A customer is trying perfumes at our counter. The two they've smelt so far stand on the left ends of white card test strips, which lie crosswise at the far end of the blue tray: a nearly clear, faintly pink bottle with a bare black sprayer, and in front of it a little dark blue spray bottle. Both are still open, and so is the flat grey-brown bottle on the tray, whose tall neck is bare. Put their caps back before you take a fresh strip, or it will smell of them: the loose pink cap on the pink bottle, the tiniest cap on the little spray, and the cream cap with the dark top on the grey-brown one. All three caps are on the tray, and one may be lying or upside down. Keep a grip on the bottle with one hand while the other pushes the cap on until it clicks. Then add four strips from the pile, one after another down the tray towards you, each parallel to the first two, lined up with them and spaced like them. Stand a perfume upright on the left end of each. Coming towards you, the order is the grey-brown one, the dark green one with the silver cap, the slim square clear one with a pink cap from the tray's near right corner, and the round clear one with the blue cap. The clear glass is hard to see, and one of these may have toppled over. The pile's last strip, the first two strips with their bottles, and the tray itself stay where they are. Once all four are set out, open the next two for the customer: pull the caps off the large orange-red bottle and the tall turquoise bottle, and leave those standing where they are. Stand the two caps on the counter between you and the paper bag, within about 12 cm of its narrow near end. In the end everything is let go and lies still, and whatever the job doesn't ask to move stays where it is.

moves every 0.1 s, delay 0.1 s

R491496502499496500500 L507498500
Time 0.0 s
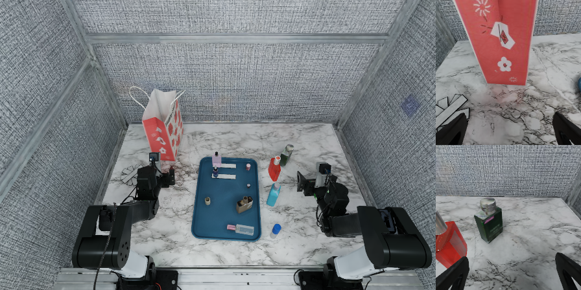C551 R592697373494522597600500507095 L440699380496543590600507501095

R483492505499493500500 L514497499499501499500
R469486508498487499500 L526495499499503499500
R461479511499484499500 L533492499499504499500
R457476511499482499460 L537488499499504498500
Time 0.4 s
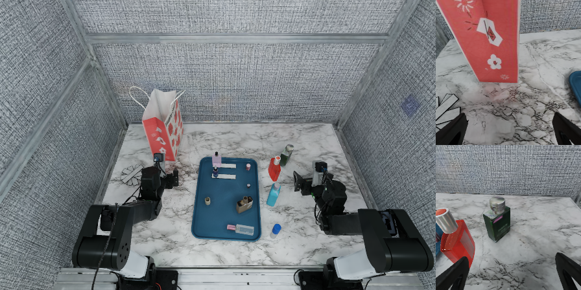C551 R586696374486524596599500514095 L446701379500545589600507497095

R457478509498482499460 L538486500500504498500
R459480508497483499467 L536487500500504498500
R460479508498484499487 L537492499498504499500
R461478509499484499494 L538495499497504499500
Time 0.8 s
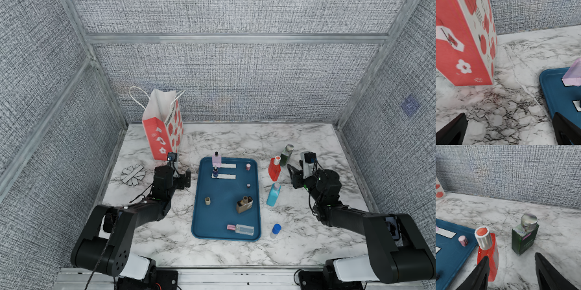C551 R575690377472525593596500529050 L458699378507546588599506489095

R461477509499484499500 L541497499497505499500
R472483506499488499500 L526499500497502500500
R476487505499490499500 L526501499497502500500
R479490504499491499500 L529500499497502500500
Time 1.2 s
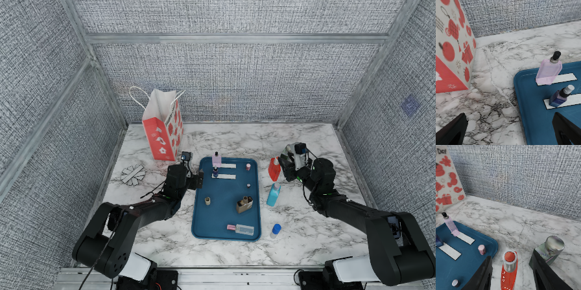C551 R563682381458525587590500544044 L472698377515548586598506479095

R476486506500491499500 L540497499497505499500
R481487506501493499500 L529497501498503499500
R489491504501495499500 L528498501498503500494
R495497501 L531500500498503500494
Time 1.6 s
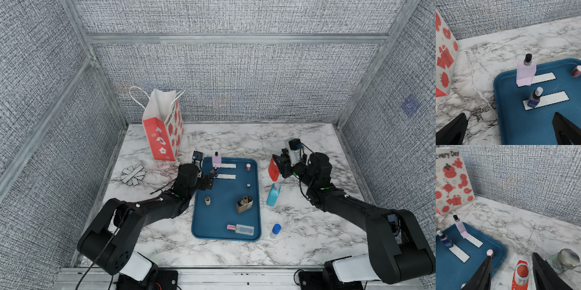C551 R557679382452525584587500550044 L484697376522550584596505472094

R497498501 L541499499498506500500
R497497502 L530498500498504500500
R498496502 L529498500498504500486
R498495502 L532499500498504500486
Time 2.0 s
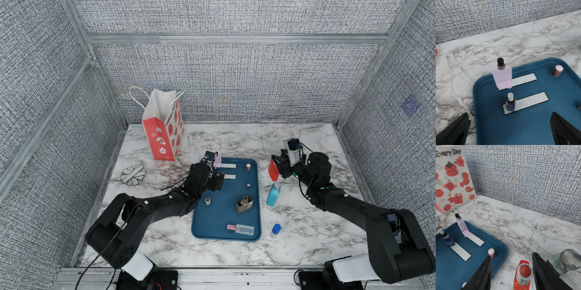C551 R557680382451526583586500551044 L495697376528551581594504465086

R499496501 L542500499498507500493
R499497501 L532500499498505500500
L531501500498506500485
L535502500498507499485
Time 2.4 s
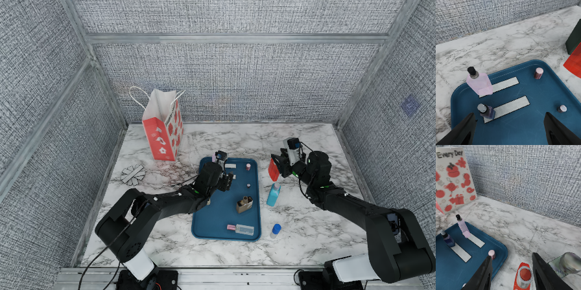C551 R556679382450525583585499552044 L506697375534552578591504458073

L545503499498510499491
L537503498498509499500
L537503499499511499482
L539503502500513499483
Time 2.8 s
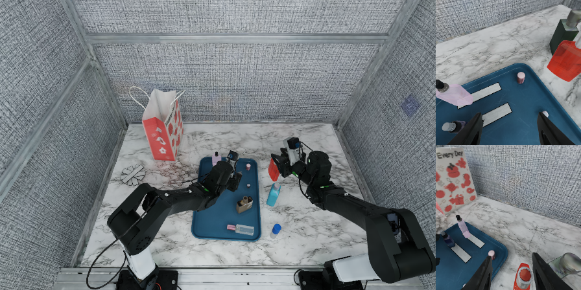C551 R556679383450525583585499552044 L516698375540553575587503451061

L547504504501516499491
L542512511502521498500
L534518520503525497500
L522514517504521497500
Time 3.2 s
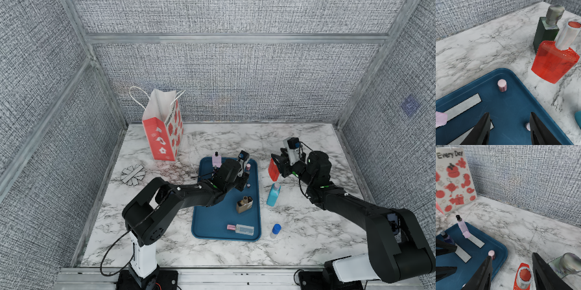C551 R556679383450525583585499552044 L529702377551554567579502438044

L509513520504517497500
L504508517504514497500
L504507517504513496500
L502509516504511497500
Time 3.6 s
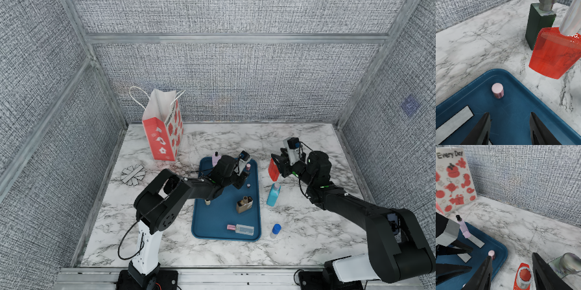C551 R556679383450525583585499552044 L530710382561554559569501428044

L503507512503510498500
L507504511503507498500
L510501510503505498500
L510500510503503498500
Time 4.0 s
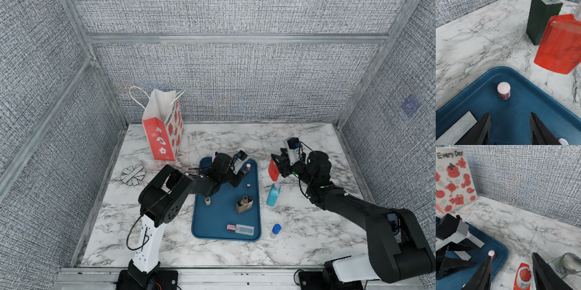C551 R556679382450525583585499552044 L529714385565553555564501423044

L508502509502502498500
L507503509
L507503509
L507502509
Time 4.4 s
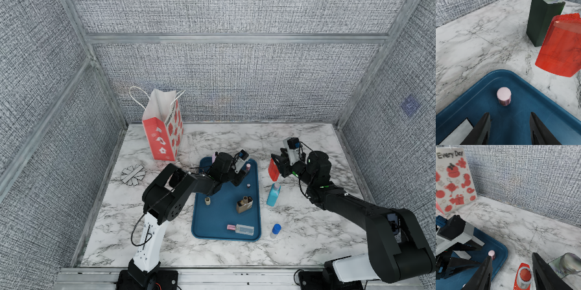C551 R556679382450525583585499552044 L531716387565553554563501423044

L505500507
L504498506
L504497505
L504497504
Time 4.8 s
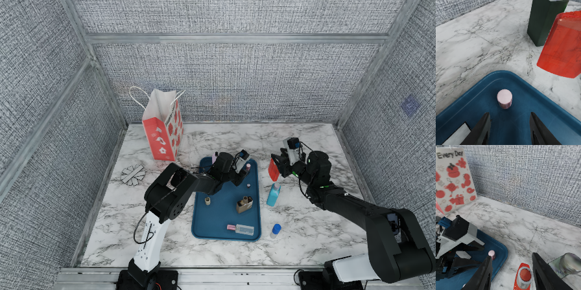C551 R556679382450525583585499552044 L531716388565553554563501423044

L504498504
L503498504
L502499504
L501498503
L500499502
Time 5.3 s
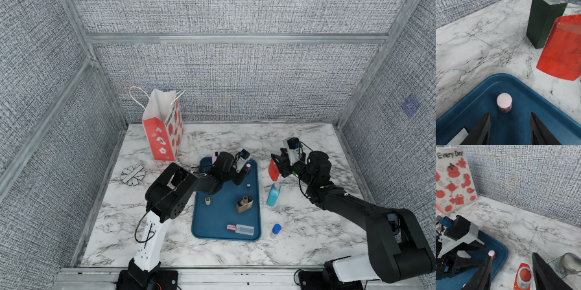C551 R556679382450525583585499552044 L532716389567552554563501422044

hold
hold
hold
hold
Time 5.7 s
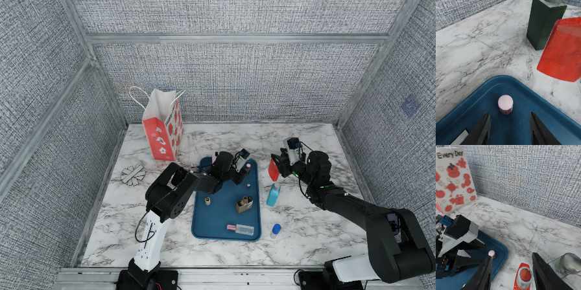C551 R556679382450525583585499552044 L532716389567551554562501422044

L503503504
L505505507499499501500
L506507508
L505508506
L502509502
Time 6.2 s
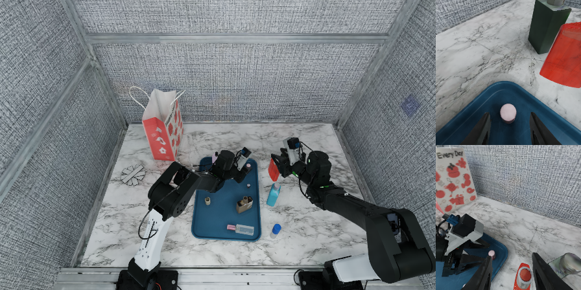C551 R556679382450525583585499552044 L534716392567550555562502422044

L502510502498499502500
L503510501498499502500
L505510502498499502500
L504509501498499502500
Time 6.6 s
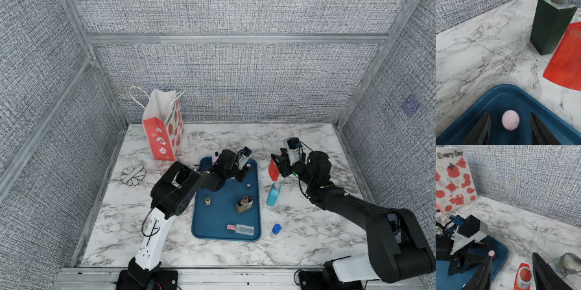C551 R556679382450525583585499552044 L535717394567549555562502422044

L502507500498499502500
L500507499497498502500
L499506498497498502500
L499507498497498502500
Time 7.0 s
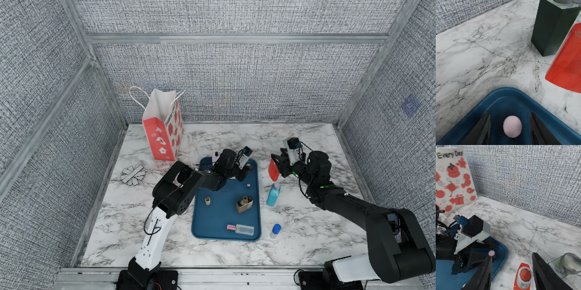C551 R556679382450525583585499552044 L536718395568549555562502422044

L498507498497498503500
L498507497497498503500
L499506498498499502460
L500504498499499501460
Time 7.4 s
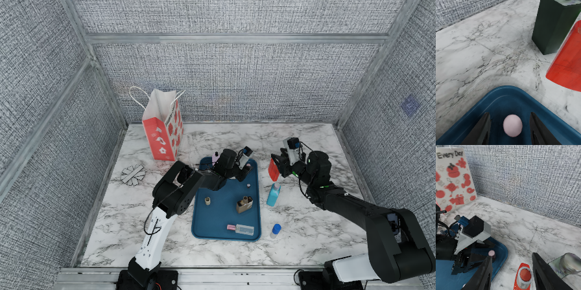C551 R556679382450525583585499552044 L536719395567551555563501422034

L501502498499500500476
L501501498499500500482
L501501498499500500482
L501501498500500500482
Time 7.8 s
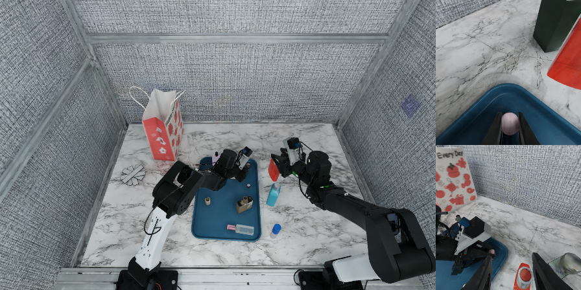C551 R556679382450525583585499552044 L535719395566552555563502422018

hold
hold
hold
hold
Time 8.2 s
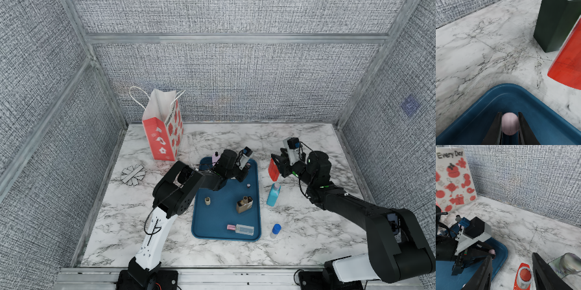C551 R556679382450525583585499552044 L536719395565552555564502423018

L501487500501500499490
L502473502502501498490
R493501501500497500500 L498459501503503498490
R486502502499494500500 L494445500504505497490
R486503502499494500500 L494443501505506497490
R478505502499490499500 L486442497505510497490
R472506502498487499500 L475449495503512499490
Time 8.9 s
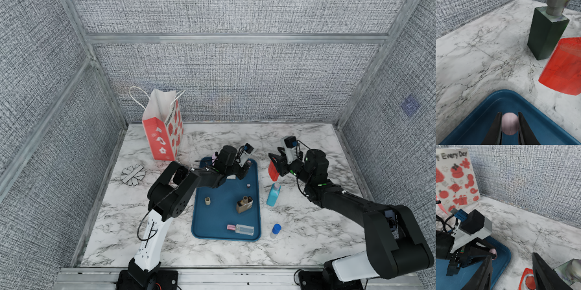C551 R553679383447525581584500555044 L536711393568551553561501421018

R471506502499486499500 L471458493501513500490
R469508502499485498500 L469458493502513500490
R467510502499485498500 L470459491502515500490
R463510503498483498500 L469458491502515500490
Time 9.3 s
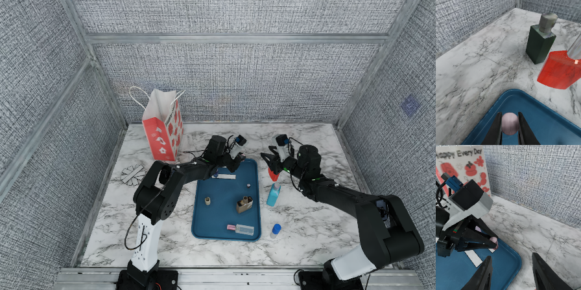C551 R544680385438527574576500565044 L527700394572551547554501416018

R471508501498486498500 L475462493503513500490
R472510501499486498500 L474458497504513499490
R471513501499485498500 L472455498504514498490
R465516503499483498500 L466452499504514498490
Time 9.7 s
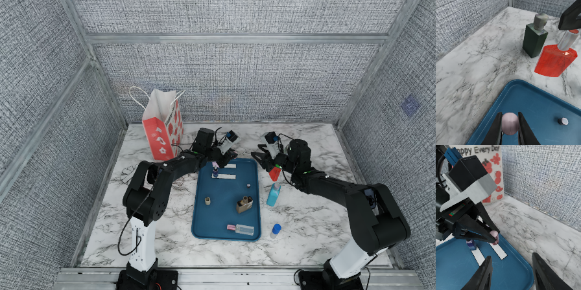C551 R535681387429528564567500574044 L518695394575553539546500411018

R472514500498485498500 L471456498504511498490
R471516501499484499500 L471459498503511498490
R467518502499482499500 L471463499502511498490
R465521503498482498500 L470465500502511498490
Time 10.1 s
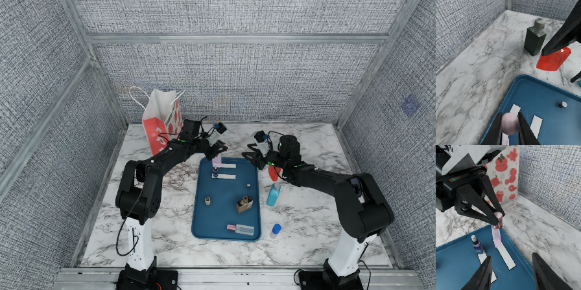C551 R525684390421529554556499583044 L508687397578553534540500409018

R462524502497481498500 L474479500501508499490
R462523502497482498500 L482496497499506500490
R460523505498482498500 L490507495498505500490
R473520500497486498500 L495506496498505499490
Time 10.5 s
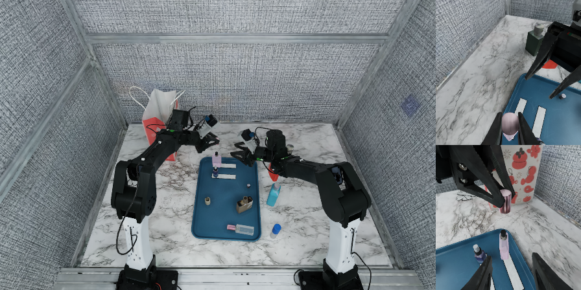C551 R515689393414530541543499590044 L501680399579552533537503407018

R476520499497488498500 L497500497500504498490
R479518499497489499500 L498495497501504498490
R478517503498490499500 L498491498502503498490
R479519500498491499500 L498491498502503498490
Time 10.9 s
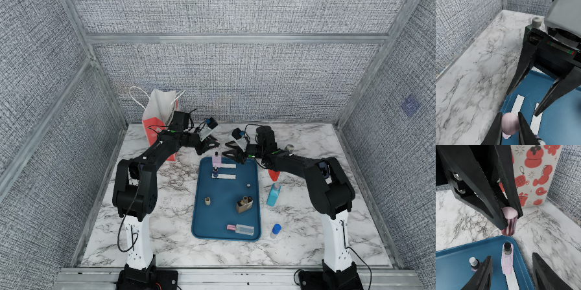C551 R505692397410530531532499595044 L500684398579554530535500406018

R484518497497492498500 L498491499502503497490
R490518496498494499500 L498492499502502498490
R495518496498495499500 L498493500
R498520496498496499500 L499495500
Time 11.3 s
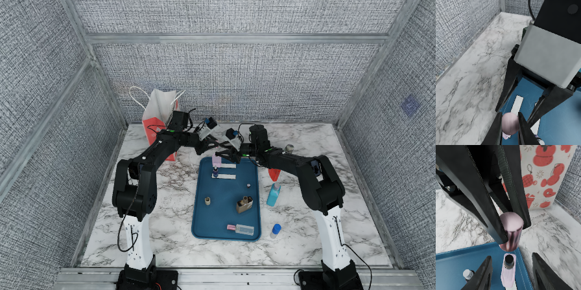C551 R500695397408531526526499596044 L500683398580552529533501406018

R498519497498497500500 L500496500
R497517498 L500497500
R497515498 L499497500
R497512498 L499498500
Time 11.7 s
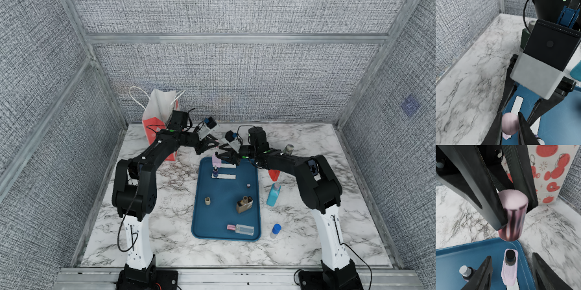C551 R500699397408532524526500597044 L500682398581552528533501406018

R497509498 L499498500
R498506498 L499498500
R498505498 L500498500
R498505498 L500498500
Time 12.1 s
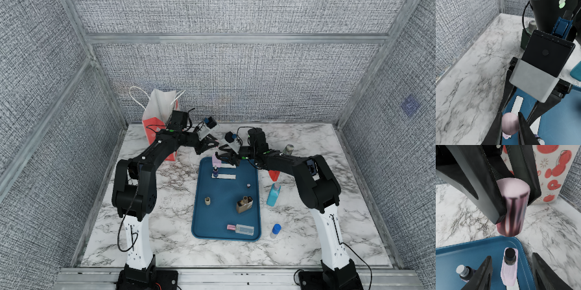C551 R499701397408532524526500597044 L500682398581552529533501406018

R498506498 L500498500
R499505498 L500498500
R499504498 L500498500
L500498500
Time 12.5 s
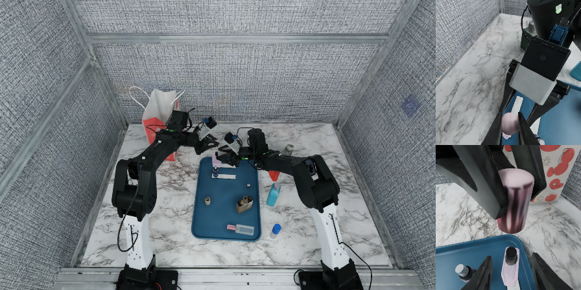C551 R499702397408532523524501597044 L500682398581552529533501406018

L500498500
hold
hold
hold
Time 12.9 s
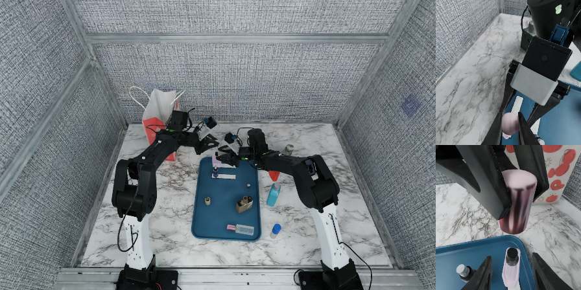C551 R499702397408531522524500597044 L500682398581552529533501406018

hold
hold
hold
hold
hold
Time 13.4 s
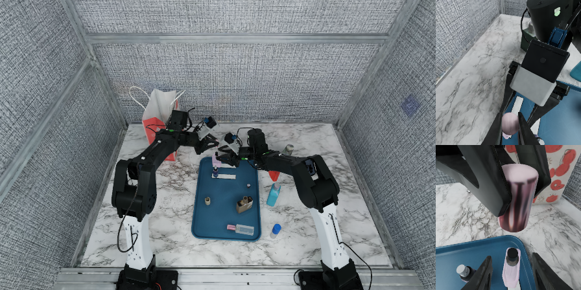C551 R499702397408531522524500597044 L500682398581552529533501406018

hold
R501508500
R502515500
R502522500
R503525500
R504526500501501499500 L500507500
R504523500 L500513500
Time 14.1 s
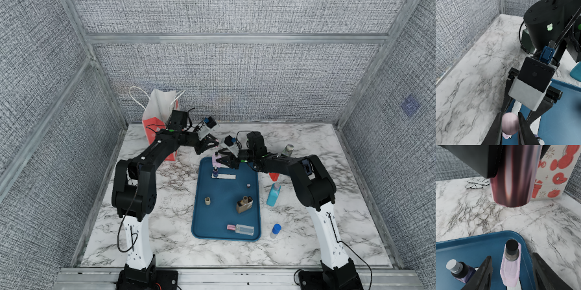C551 R499708397408531522524501597044 L500682398581552529533501406018

R504516500 L500514500
R503512501 L500518499
R503509501 L500519500
R503509501 L500520500
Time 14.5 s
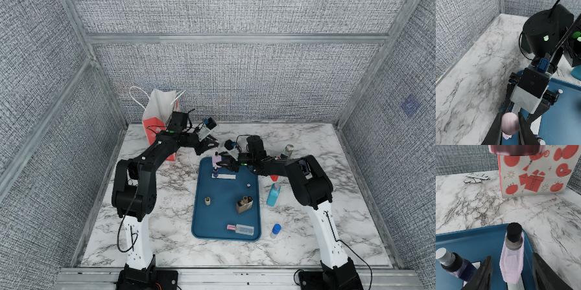C551 R499712397408531522523500597044 L500683398581551529533502406018

R504510501 L500520501
R504509500 L500521501
R504508500 L500523500
R504506500 L500524500
